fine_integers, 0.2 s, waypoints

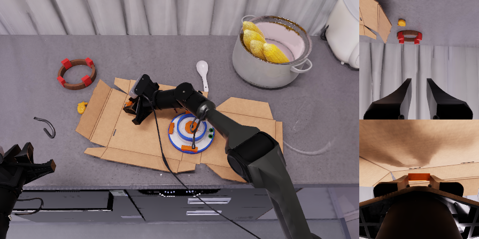R 464 145 37, 25 82 -51, -94 34 8, 37. L 231 339 203, 91 16 -39, -17 98 0, 20. Camera -8 -2 711, 52 -2 -85, -3 -100 0
46424,14508,3659,-12372,18438,7939,3692,23140,33912,20259,-1740,19691,1111,1990

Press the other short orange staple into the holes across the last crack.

46507,10289,7257,-8884,21622,9842,0,23157,33932,20223,-1746,19674,1051,1917
